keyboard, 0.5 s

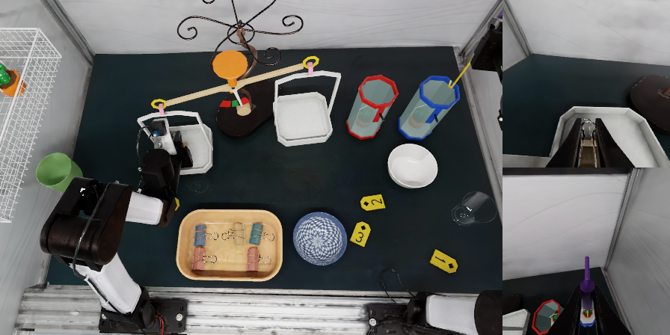R 396 480 456, 17 26 95, 98 1 -18, 14. L -258 810 440, -3 31 95, 100 -6 5, 17. Camera 876, -6 92 39, 100 7 0

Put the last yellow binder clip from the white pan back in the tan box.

R> x14 L> a1 r19 s4 x7
